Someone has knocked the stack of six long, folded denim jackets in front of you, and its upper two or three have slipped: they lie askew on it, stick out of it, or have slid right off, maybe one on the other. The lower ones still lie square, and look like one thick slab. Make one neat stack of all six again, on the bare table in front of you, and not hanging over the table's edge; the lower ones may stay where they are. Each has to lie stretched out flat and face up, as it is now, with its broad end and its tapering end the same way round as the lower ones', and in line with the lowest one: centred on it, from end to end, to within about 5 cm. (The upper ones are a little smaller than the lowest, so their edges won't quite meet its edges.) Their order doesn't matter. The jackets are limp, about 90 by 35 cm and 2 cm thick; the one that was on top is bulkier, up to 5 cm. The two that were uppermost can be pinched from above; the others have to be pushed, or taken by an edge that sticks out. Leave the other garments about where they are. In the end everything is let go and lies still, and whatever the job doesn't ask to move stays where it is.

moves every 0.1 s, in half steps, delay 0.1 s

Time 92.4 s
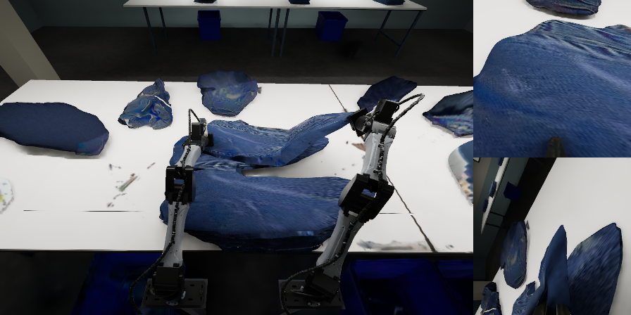C549 R624637429499542591552578464009 L463698459519553582598482489000

L497520494
L497518494
L497518494
L497518494
L497516494
L499516494
L499516494
L499514494
L499514494
L499514494
L499514494
L499514494
L500512496
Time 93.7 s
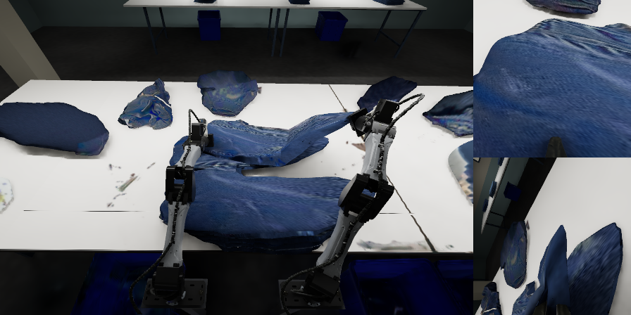C549 R624637429499542591552578464009 L464699459520553582598482489000

L500512496
L500512496
L500510496
L500510496
L500510496
L500510496
L500512496
L498504496496500500514
L498494496496500500506
R498502500 L492478497496498498508
L482462498496492498500
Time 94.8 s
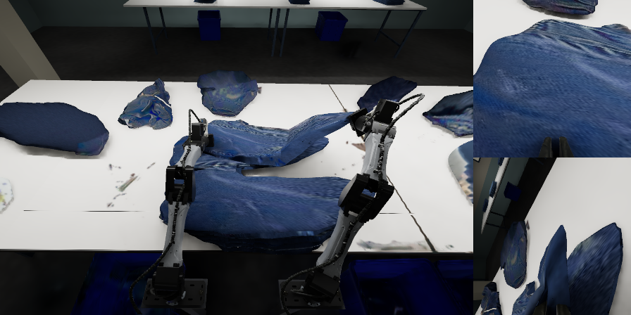C549 R624637429499542591552578464009 L464699459521553582597481488007

R494506501 L470456501499488492518
R488510501 L454454504503480488514
R482512502 L435456510506472483524
R478498500 L413460512508462479517
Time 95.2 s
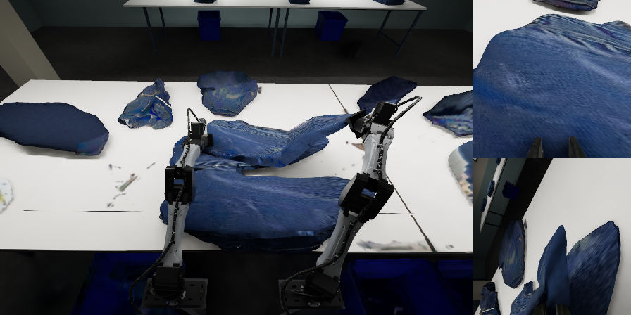C549 R624642430499544590551577462009 L463699458521556580597478490027

R474478496506500497492 L401464513510458479522
R470466497508498497492 L395468514510456479514
R470466497508498497492 L411472514508462483513
R474474496506498497492 L427478513509466487506
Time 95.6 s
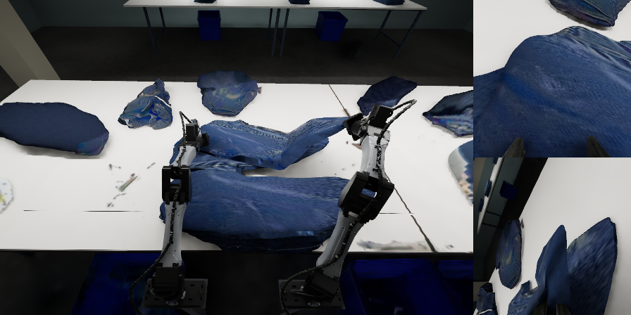C549 R623644430499544590551577462009 L455700459516552584595468501053

R482480496 L443492511507474493500
R484482496 L447504511506478497500
R484482496 L447504511506480501500
R484482496 L447512511504480502500
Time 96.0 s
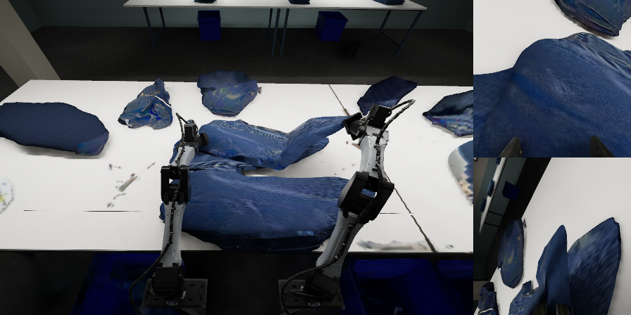C549 R622643430499543590551578463009 L454700459515551585593463506057

R484480496 L447520509504480504500
R484480496 L447524509502482504500
R486482495 L456524504500484502500
R489486495 L478516504500490502500
